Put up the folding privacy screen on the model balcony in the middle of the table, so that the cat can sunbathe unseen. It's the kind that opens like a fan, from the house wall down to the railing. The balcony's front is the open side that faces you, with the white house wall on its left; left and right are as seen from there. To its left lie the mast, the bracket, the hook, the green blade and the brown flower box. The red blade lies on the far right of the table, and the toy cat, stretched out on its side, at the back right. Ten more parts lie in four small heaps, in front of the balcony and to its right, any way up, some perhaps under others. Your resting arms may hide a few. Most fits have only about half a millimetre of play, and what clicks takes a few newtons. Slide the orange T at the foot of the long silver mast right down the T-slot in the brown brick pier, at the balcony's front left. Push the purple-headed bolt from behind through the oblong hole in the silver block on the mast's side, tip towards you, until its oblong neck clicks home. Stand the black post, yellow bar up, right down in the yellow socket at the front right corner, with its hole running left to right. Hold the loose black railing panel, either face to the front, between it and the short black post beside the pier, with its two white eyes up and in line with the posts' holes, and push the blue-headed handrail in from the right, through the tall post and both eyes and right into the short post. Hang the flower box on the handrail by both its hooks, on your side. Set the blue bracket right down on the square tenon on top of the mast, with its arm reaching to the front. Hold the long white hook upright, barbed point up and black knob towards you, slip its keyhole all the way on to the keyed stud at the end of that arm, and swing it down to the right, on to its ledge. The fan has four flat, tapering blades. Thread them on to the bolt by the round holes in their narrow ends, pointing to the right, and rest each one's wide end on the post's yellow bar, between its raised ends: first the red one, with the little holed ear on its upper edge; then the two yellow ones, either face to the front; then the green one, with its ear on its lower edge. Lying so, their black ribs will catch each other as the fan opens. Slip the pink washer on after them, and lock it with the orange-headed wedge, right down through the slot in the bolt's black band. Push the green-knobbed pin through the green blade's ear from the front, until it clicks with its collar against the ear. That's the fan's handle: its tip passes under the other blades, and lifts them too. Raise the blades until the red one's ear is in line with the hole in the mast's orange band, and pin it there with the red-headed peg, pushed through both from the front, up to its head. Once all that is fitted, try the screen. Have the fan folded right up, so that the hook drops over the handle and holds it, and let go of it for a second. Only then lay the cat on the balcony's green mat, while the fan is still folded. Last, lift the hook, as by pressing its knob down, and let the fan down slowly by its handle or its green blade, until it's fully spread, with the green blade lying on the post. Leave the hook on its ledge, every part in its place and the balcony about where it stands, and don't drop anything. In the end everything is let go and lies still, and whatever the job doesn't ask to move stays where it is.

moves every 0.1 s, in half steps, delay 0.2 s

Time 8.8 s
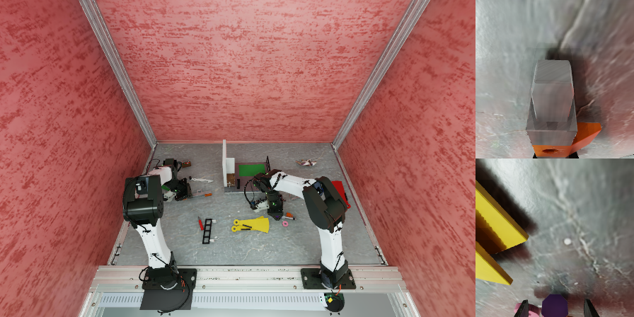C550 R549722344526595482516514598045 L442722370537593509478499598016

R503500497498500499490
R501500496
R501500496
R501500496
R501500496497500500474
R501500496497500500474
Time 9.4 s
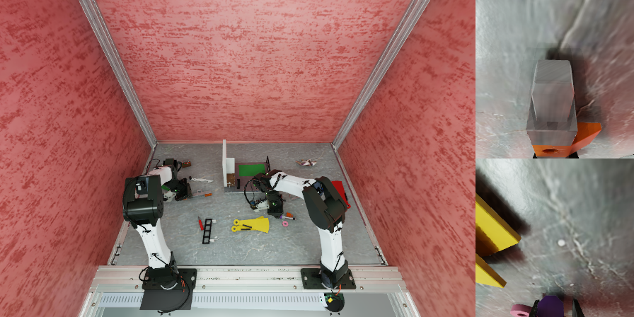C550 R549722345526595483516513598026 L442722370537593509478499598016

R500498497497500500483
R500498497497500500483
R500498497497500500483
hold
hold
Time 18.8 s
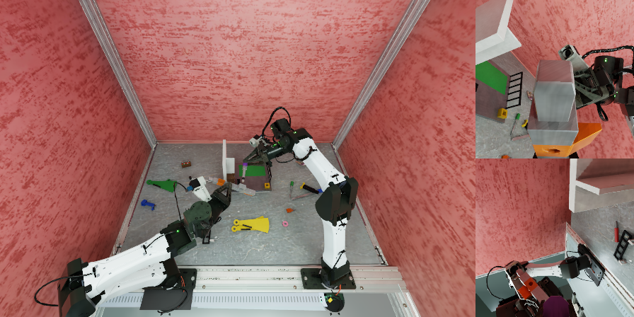C550 R506651368409535479536593499017 L493651343545510589540409490016

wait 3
R497500497
R494500492500500503490
R493504486
R493506481497498500490
R494490476
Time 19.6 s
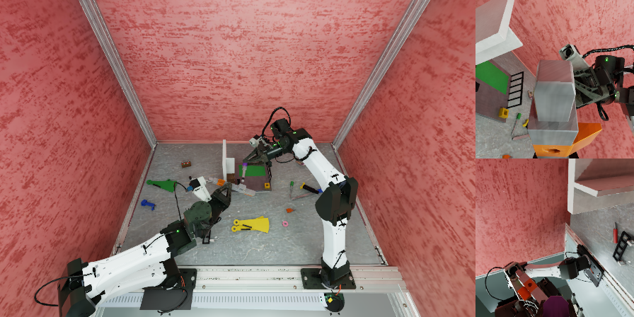C550 R505653368409535479536593499017 L493651343545511589540409490016

R497474479
R500474484
R503474487
R503474487
R503474487
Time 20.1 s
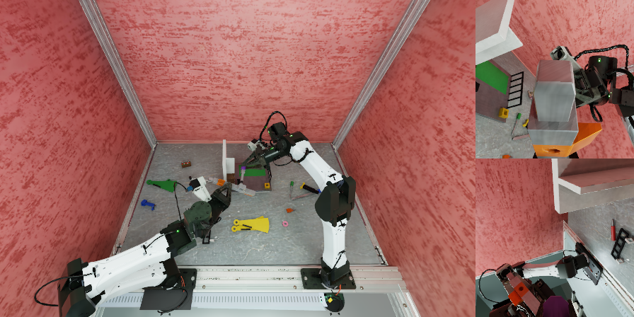C550 R504656367409535477537593497017 L493651343545511589540409490016

R503474487
R502476489
R501486493
R498498496
R498506499
R498506499
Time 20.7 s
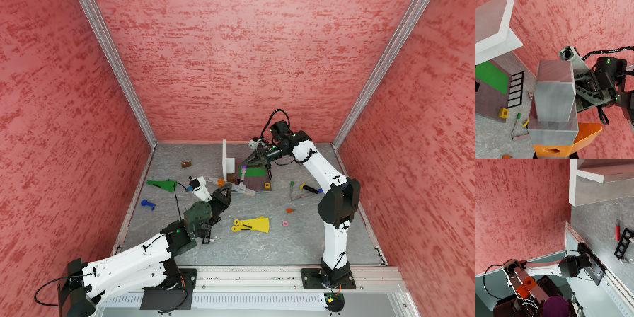C550 R504652365409535479536593499017 L493651343545511589540409490016

hold
R498502499
R500502497
hold
hold
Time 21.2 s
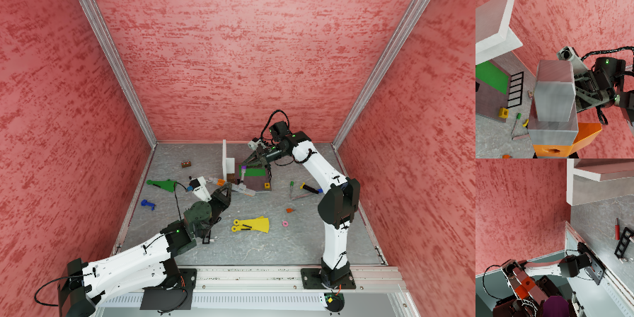C550 R504653365409535478536593498017 L493651343545511589540409490016

R500494494
R498494493
R498496487
R498498485
R499500486
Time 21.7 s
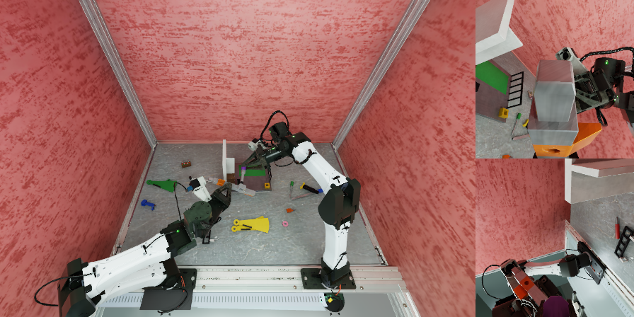C550 R504653364409535478536593498017 L493651343545511589540409490016

R498500487
R498500487
R499500489
R498500487
R498500487
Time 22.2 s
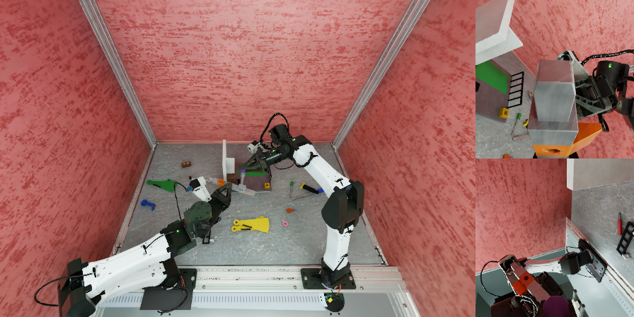C550 R504653360409534477536593498017 L493651343545511589541409490016

R498500490
R498500490
R498500490
R499502489
R498502487
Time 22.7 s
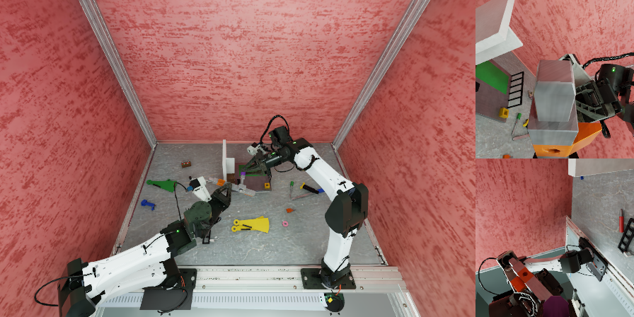C550 R503653358409534477536593498017 L493651343545511589541409490016

R498502487
R498502490
R498500490
R498502490
R498502490
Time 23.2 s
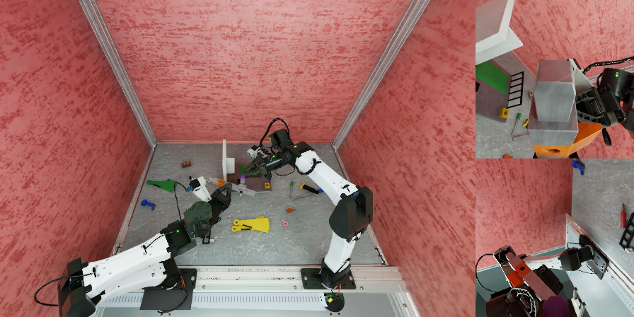C550 R503653354409534477536593498017 L493651343545511589541409490016

R498502490
R497502492
R498502490
R498502487
R498502490
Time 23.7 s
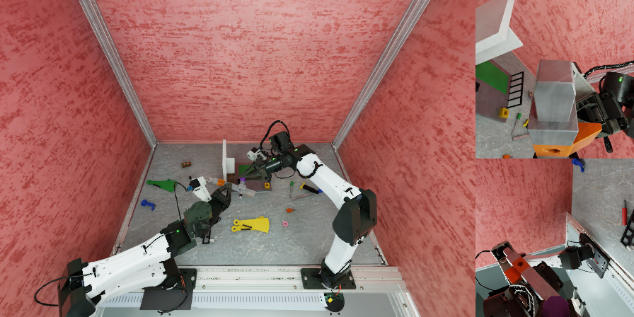C550 R503653351409534477536593498018 L493651343545511589540409490016

R500502494
R500502500500502500490
R498502493497498500490
R496502489
R496500486
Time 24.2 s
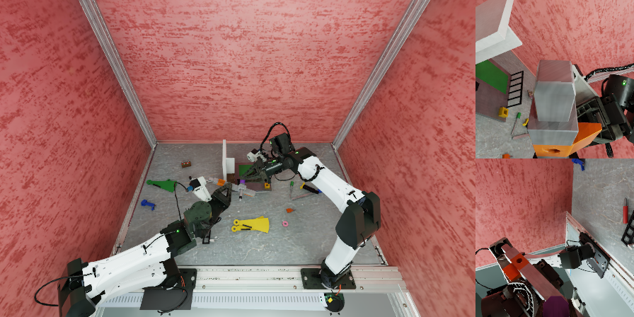C550 R503653349409534478536593498018 L493651343546511588540409490016

R496500480494496500490
R493500475494494500490
R493500478494494500490
R494498476494494500490
R492498472493492502490
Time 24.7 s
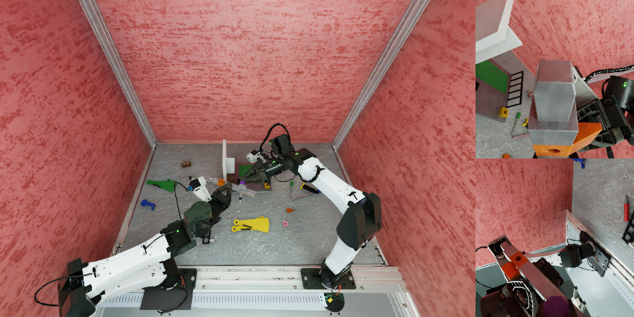C550 R503653348409534477536593498018 L493651343545511588540409490016

R492498469493492502490
R491498465492490501490
R489498461492490501490
R489498461489490501490
R489498458489488501490 L495498506500496500490
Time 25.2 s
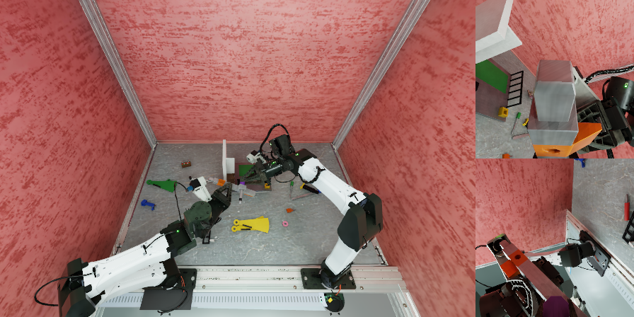C550 R502653347409534477536593498018 L493651343546511588540409490016

R487496454487488502490 L491498511500494500490
R487496451486486501490 L489496512501492498490
R485496447486486501490 L487496515501490498490
R483496440485484502490 L483494520501488498490
R483496440485482502490 L483494520501488498490
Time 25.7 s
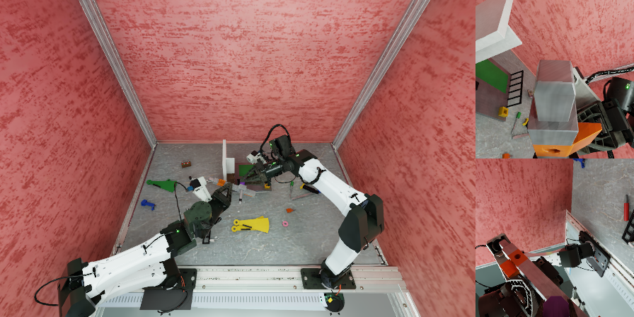C550 R503653347409535478536593499018 L493651343546511588540409490016

R483496440483482501490 L483494520501488498490
R484494439482482503490 L484494518501490498490
R484494439482482503490 L483492517501490498490
R484494439482480503490 L483492517501488498490
R483494437482480503490 L483492517501488498490
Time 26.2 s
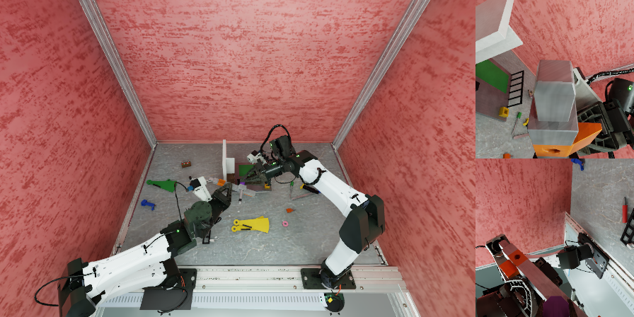C550 R503654347409535479536593500018 L493651343546511588541409490016

R483494437482480503490 L483492517501488498490
R483494437482480503490 L483492517501488498490
R484494439482480503490 L483494517501488498490
R485494444485482502490 L485494514501490498490
R487494451485484502490 L487496512501492498490
R487494457487486502490 L488496511501492498490
R490496462489488501490 L489498509500494500490
R492496467489490501490 L492498506
R492498472492492501490 L495500506502496501490
R496498478492494501490 L496500505
R496498483494496500490 L497502503502498501490
R498498487 L499502502
R500500494497498500490 L501504498500500503490
R500500500500500500490 L503506497500502503490
R502500501 L501506498
R498500496 L501506498
R498500490497498500490 L501506498
R496498483496496502490 L501506498
R495498482494494500490 L500506497
R493498478493492502490 L498506499
R492498472492490503490 L498506499
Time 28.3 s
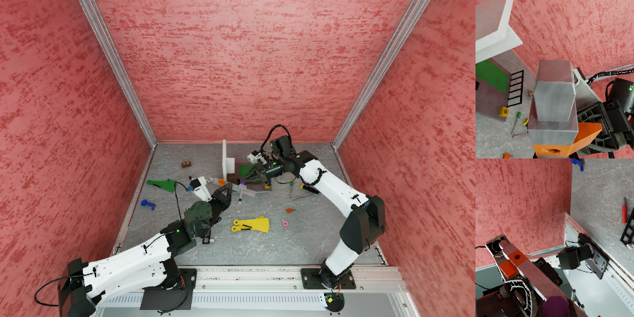C550 R503654347409535480536593499018 L494651343546511588541409490016

R491498471490490502490 L498506499
R491496465490488502490 L498504499
R489496458489488504490 L497504500500498500490
R489496458487486502490 L496504502
R487496454486486504490 L492502506500496500490
R485494450486484504490 L489500512500492500490
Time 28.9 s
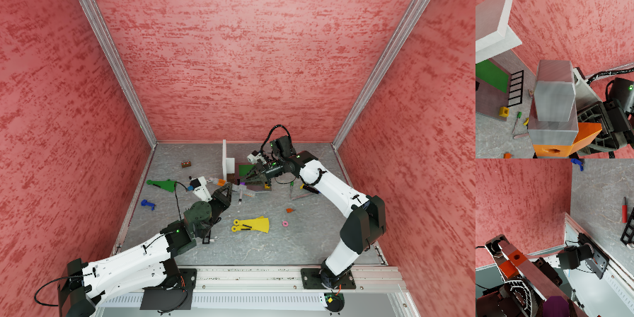C550 R503654347409535480536593499018 L494651343546511588541409490016

R485494450486484504490 L488500514501492498490
R483494443483482504490 L486498517500490497490
R482494439483480504490 L483498520500488497490
R483494437483480504490 L483498520500488497490
R483494437483480504490 L483498520501488498490
R483494437480480504490 L484498518500488497490
R483494437480480504490 L484498518500488497490
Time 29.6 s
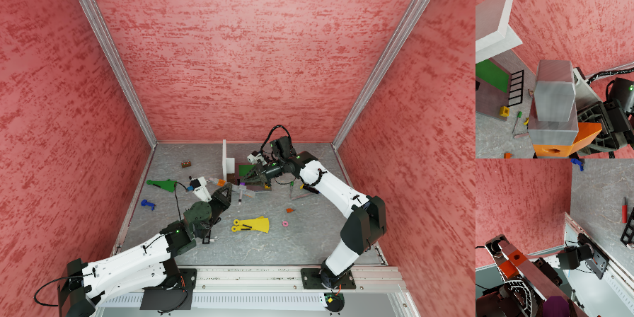C550 R503654347409535480536593500018 L493651343546511588541409490016

R484494436480480504490 L484498518500488497490
R484494436480480504490 L484498518500488497490
R484494436480480504490 L484498518500488497490
R484492436482480503490 L484498518500488497490
R484492436482480503490 L484496518500488497490
R486494443483482504490 L486498517500490497490
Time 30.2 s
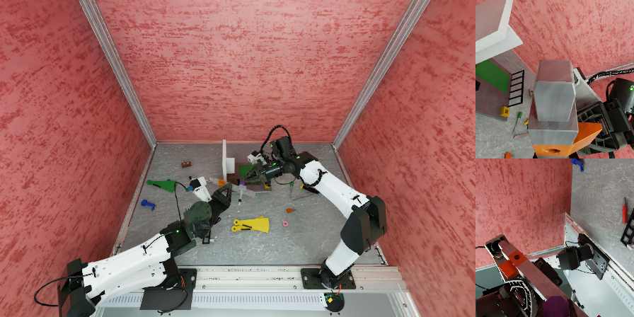C550 R503654347409535480536593500018 L493651343546511588541410490016

R487494448485484502490 L488498514501492498490
R487496454486484504490 L489500512500492500490
R490496460487486502490 L491500511500494500490
R491496465490488502490 L492500509
R492498469490490502490 L493502508
R494498476492492501490 L496502505500496500490
R495500482494494500490 L497502503500498500490
R496500489494496500490 L499504502
R498500493497498500490 L500504500499500502490
R498502499 L501506498
R500502503500502500490 L503506497500502503490
R498500499499500502490 L501506498
R497500492497498500490 L501506498
R495498485496496502490 L501506498
R495496485496494502490 L501506498
R493496478496492502490 L501506498
R492496472493490502490 L501504498
R492496472493490502490 L501504498
R491494468492490503490 L500504500
R489494461492488503490 L500504500
R489494461490488505490
R488492455489486504490 L499502502
R487490451488484505490 L497500503498498499490
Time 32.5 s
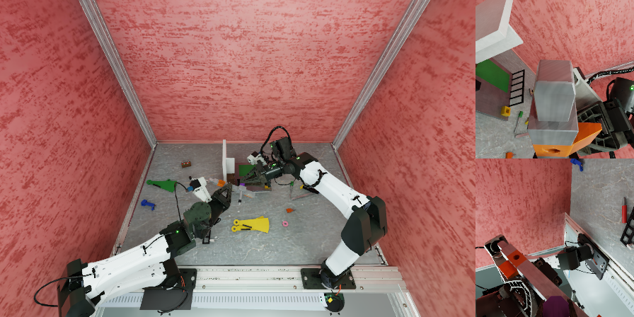C550 R503654346408535480536593499018 L493652342547511588542410489016

R487490451488484505490
R485490447485482505490 L495498506500494497490
R483490443485480505490 L491496511500492497490
R482490439483480507490 L487494515500490497490
R481490433482478505490 L484494518500488497490
R481488428481476507490 L480492523501486496490
R481488428482476505490 L480492523501486496490
R481488428482476505490 L480492520501486496490
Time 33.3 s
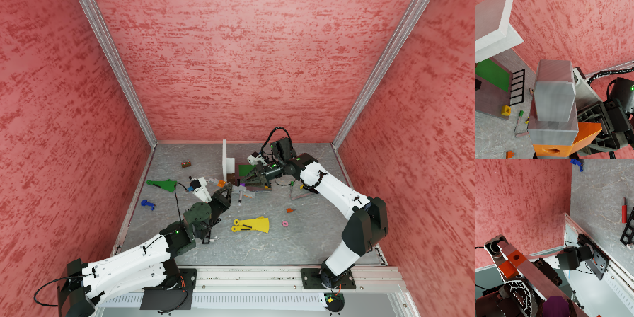C550 R503655346408535481536593499018 L493652342547511588542410489016

R481488428481476507490 L480490520501486496490
R481488428481476507490 L480492520501486496490
R481488428481476507490 L482492521501486496490
R481488428482476505490 L480492520501486496490
R481488428482476505490 L480490520501486496490
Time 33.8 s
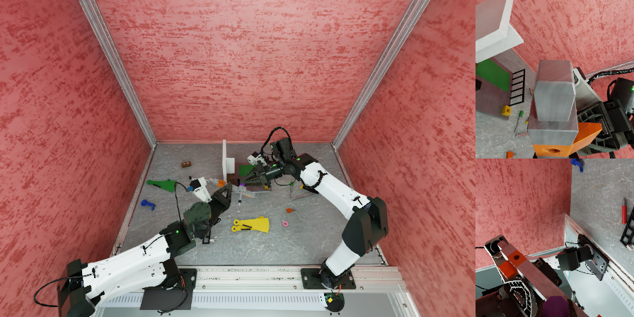C550 R503655346408535481536593499018 L493652342547511588542410489016

R481488428482476505490 L480490520501486496490
R481488428482476505490 L482492521501486496490
R483488435482478505490 L484492518501488496490
R483490440485480505490 L486494517500488497490
R485490444486482504490 L485494514501490498490
R485492450488484505490 L488494514501492498490
R487492457489486504490 L489496512501492498490
R488494463490486502490 L492498509501494498490
R488494468493488502490 L493500508
R488496474493490502490 L495500506500496500490
R488496477495492503490 L495500506
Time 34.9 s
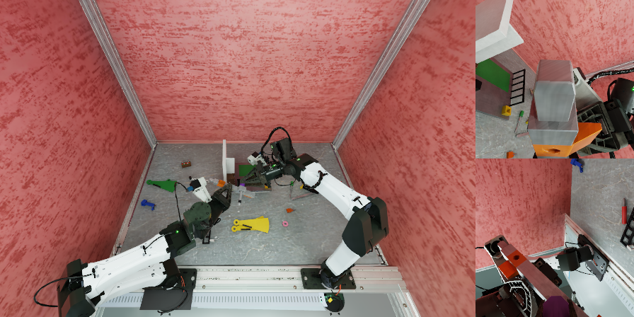C550 R503655346408535481536593499018 L493652342547511588542410489016

R492496482496492502490 L497500503500498500490
R492496488496494502490 L499500502
R495496493499496502490 L500502500500500500490
R497498497499498502490 L501502498
R499498504500500500490 L501504498499502502490
R499498504 L501504498
R497498497499498502490 L500504497
R497496492497496503490 L500504497
R493496486496494502490 L498504499
R493496483496494502490 L498504499
R493496478495492503490 L498504499
R491494471493490505490 L498504499
R491494471492490503490
R491494465490488505490
R489492461490486505490
R489492458490486505490
